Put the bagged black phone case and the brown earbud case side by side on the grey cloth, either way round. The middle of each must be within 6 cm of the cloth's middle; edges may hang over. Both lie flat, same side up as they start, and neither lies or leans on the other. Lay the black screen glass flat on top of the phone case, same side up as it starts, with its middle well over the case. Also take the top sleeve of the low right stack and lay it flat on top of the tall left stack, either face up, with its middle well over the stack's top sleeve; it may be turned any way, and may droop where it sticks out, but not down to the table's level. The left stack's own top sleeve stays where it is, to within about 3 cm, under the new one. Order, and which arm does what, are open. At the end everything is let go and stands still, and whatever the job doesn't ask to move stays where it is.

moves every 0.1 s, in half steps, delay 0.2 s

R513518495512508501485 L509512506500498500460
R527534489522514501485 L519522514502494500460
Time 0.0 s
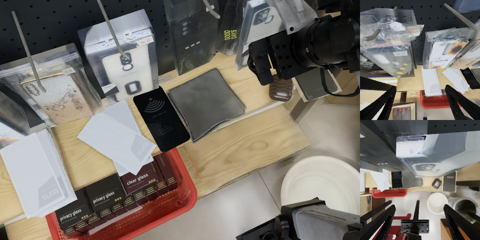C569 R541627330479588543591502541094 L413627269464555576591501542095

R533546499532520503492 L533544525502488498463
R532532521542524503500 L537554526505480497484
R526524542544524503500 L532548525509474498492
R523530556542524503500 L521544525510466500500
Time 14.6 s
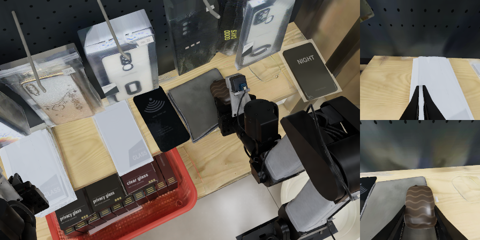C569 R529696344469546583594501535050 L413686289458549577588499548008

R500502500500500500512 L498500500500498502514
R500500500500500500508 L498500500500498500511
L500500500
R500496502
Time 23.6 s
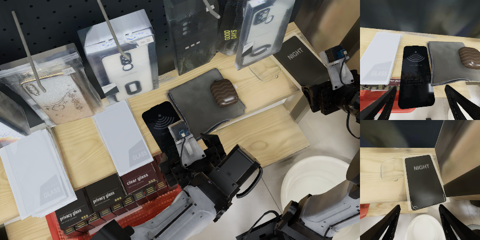C569 R586692352475569568592495539076 L504692309468563570587492548093

R493486492 L493504486492498500500
R495490493 L494504489494500501500
R497490493 L496502489
R497490495 L496502491
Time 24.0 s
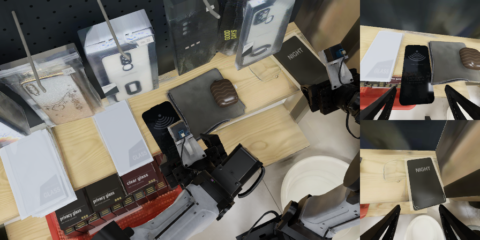C569 R585691352475568569592494539076 L504691309467564569586491549093

R497490495 L496500491
R498490498 L497498493
R500492500 L497498495
R502496500 L498496498
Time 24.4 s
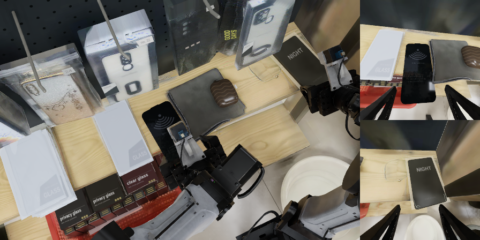C569 R585690351475567570592493539076 L503692308467566568587493549093

L498496500
L498494500
L498494500
L498496500
hold
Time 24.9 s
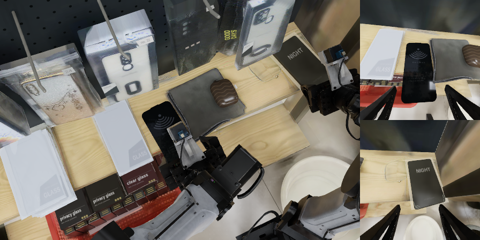C569 R585690351476567570592492539076 L503692308467566567587493549093

hold
hold
hold
hold
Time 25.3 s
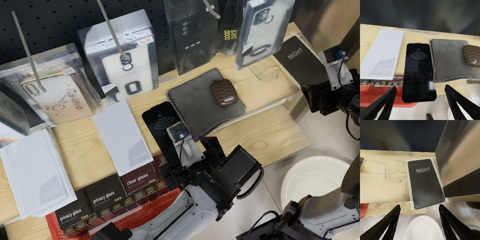C569 R585690351476567570592492539076 L503692307467566567587493549093

R494500521501508504460 L502502500
R489500543505518507460 L504504499500498502500
R482504566506528509470 L504510499
R481512580505536513489 L505518497497496504500
R489522580505542515494 L504524499495496505500
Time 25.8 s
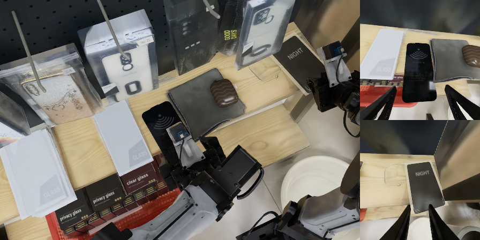C569 R583688356478565573593492536031 L504692307467566567587493549093

R498522579505544515500 L502530500494496507500
R510524559502536511500 L500534502494496507500
R516526540498526508500 L498534502494496509500
R521522529499518504500 L500526502496498507500
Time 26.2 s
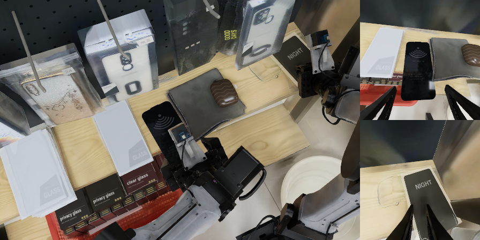C569 R578694365484564575598498522026 L504693307466567566586494550093

R515522524497512504500 L499520504497498505500
R510520519498508502500 L500516502
R508516518 L500516502
R505510513500508500500 L500516502
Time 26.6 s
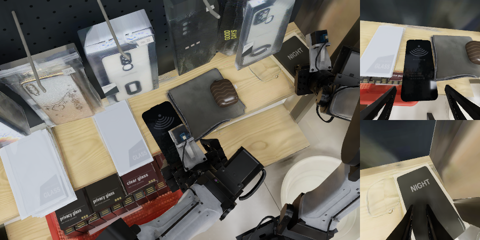C569 R580697366487566574599500517026 L504695307465567566586495550093

R502508509500512500500 L500514502
R490508500500516500500 L498510502
R478508489498520502500
R466508477498520502500
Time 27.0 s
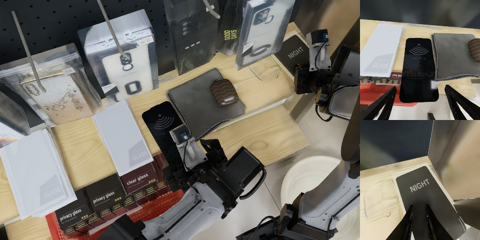C569 R580697367490565575599500514026 L504697307464568565586497551093

R459508469497520504500
R458510467495518503500
R460510467495518503500
R463510472496514501500
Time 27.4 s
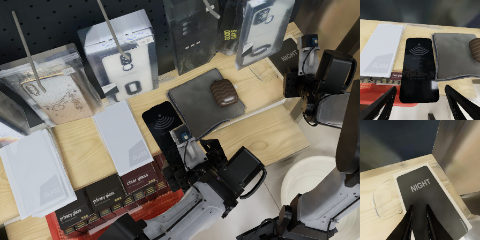C569 R572698363494565576600500508026 L504697307464567565586497551093

R468510475496512501500
R481510482496510501500
R489510485496508501500
R496500491498506502500
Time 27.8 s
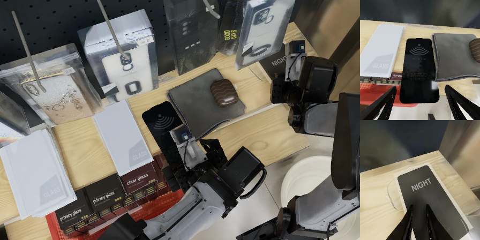C569 R566698359496565576600500506026 L504697307464567565586497551093

R498492491502506502500
R499472494506504501500
R499460496510504500500
R500460502510504500500
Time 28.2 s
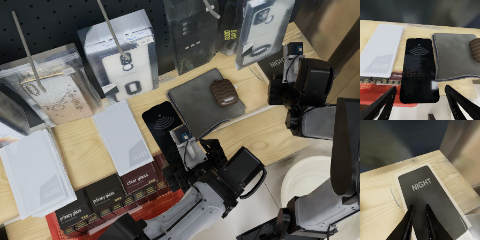C569 R565697358496564576600500505026 L504697307464567565586497551093

R503468505509494496540
R504480503506484493540
R507486504505470487540
R511486508506460483529
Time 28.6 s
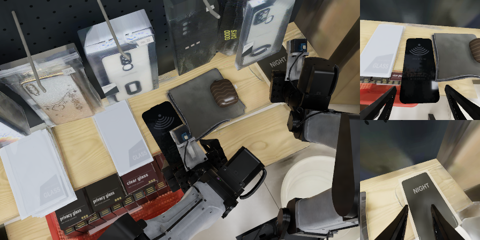C569 R565691358495560580600498507065 L504697307464567565586497551093

R508488512504450480519
R503490517504446480505
R499498516502442480500
R496514509500442482500
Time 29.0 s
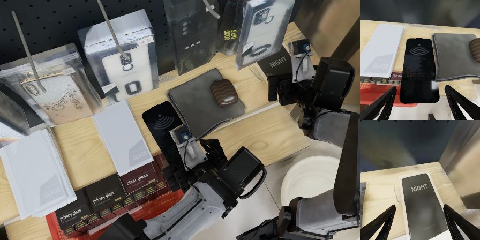C569 R569688359486558580596490525093 L504697307464567565586497551093

R493522503497446483500
R491520502497450485500
R490514500498464491500
R490512500499476496500
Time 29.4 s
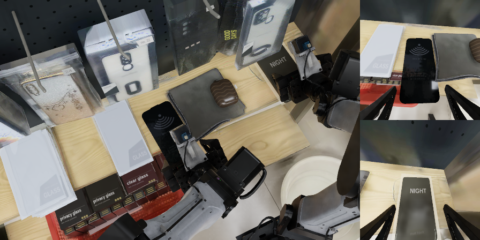C569 R570689361472560575586481547093 L504697307464567565586497551093

R490512498496486499500
R492512498496492501500
R496510501495496503500
R497508504
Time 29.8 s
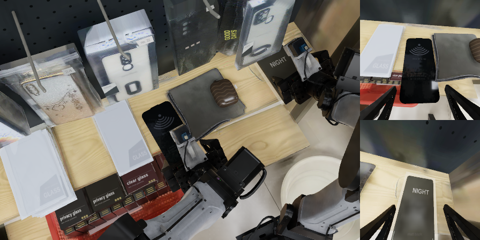C569 R569690360467560573581478554093 L504697307464567565586497551093

R499506504
R500504502
hold
hold
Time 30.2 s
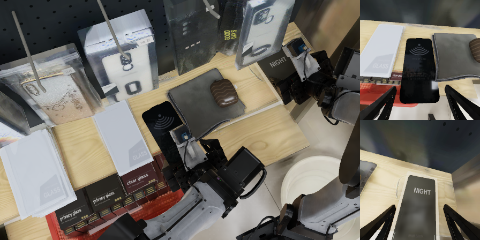C569 R568691361466561571581480556093 L504697307464567565586497551093

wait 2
R498510510498498502500 L500508498
R492518521494496501500 L498514498498500502500
R492530519491496502500 L498520498497500504500
R494536509489498502500 L498522498
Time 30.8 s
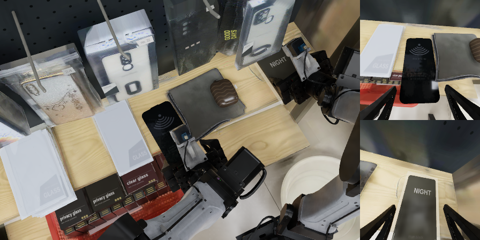C569 R569692362465562570581482556093 L504697307463567564586498551093

R490532498491498502500 L500520500497500504500
R491526496491498502500 L502514500
R496516499 L504510503
R502510502498500500500 L502504500
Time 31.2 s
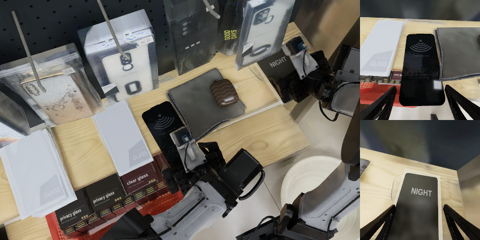C569 R569696363464564568581486557093 L503701306462568563586501551093

R509508506497506504500 L504500503
R516504510496512507500 L504498503
R512506511494516511500 L504500503
R511508508488518516500
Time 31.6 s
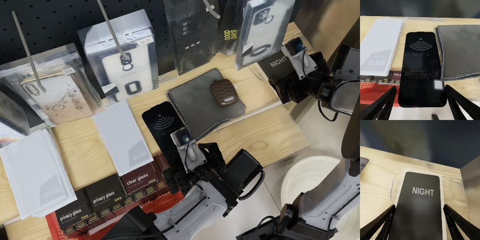C569 R569698364463565566581488557093 L503702306461568562586502551093

R505512505488520518500
R504514503486520519500
R502512498489516514500
R502508500492512509500
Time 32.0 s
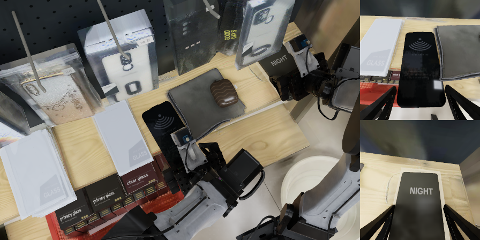C569 R570699365463565566586497551093 L504702307462568563586501551093

R502506498495508505500
R502506498495506503500
R502506498498506502500
R502506498
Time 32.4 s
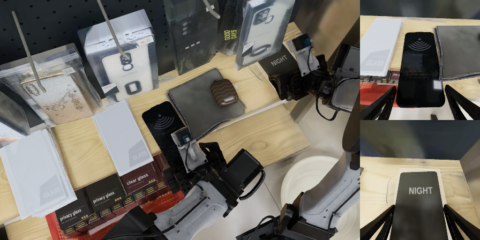C569 R570700365463566566587501548093 L504702307462568563586501551093

R502504498498504500482 L498500500500500502476
R502506498498502500482 L498500500500500502476
R502506498498502500488 L498500500500500502486
R500506498498502500489 L500500498498500500490
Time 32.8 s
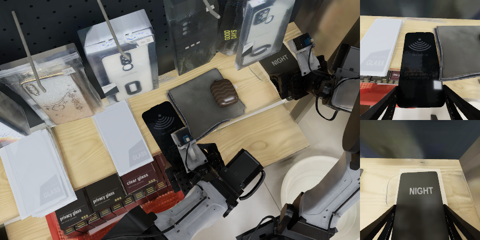C569 R570700365463565566588502547088 L504702307462567563586501551080

R500506498498502500489 L500500498498500500490
R501506496 L500500498498500500490
R501496496500500498490 L496498497
R501488496503500496490 L495498497
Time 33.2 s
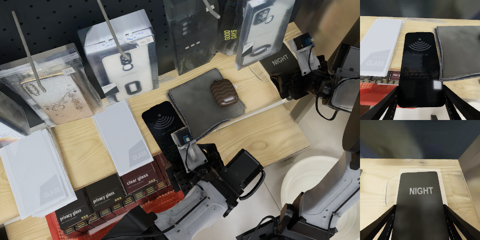C569 R570699365464565566589502546088 L504702307462567563586501551080

R501470496507500495490 L489488494500498498490
R501454496511500494490 L484478490
R503440476513504497490 L478458487505498495490
R502426460514508501490 L475440484508498491490
R505424448511512504490 L459430479508498491490
R508430444509514508490 L448430477508500493490
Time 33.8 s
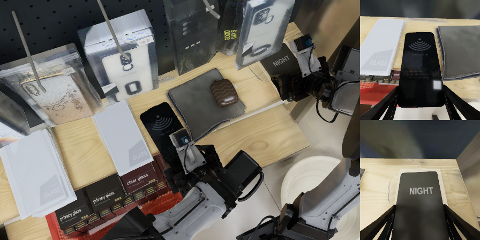C569 R570696361466565568590500544088 L502700305461567563586501551080

R503450464507510508490 L427446470
R498468479505504507490 L423462469502500502490
R493480494 L436472476
R493482496505498503490 L451476481
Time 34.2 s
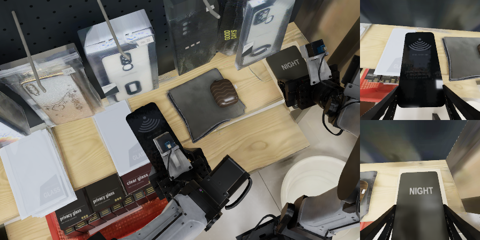C569 R572689355470562572593501537088 L492692300461566564585499553080

R494480499506496501490 L458476485504504501490
R494480499506496501490 L462476488
R496476501508496500490 L467478491
R495480503506496499490 L473480494502504498490
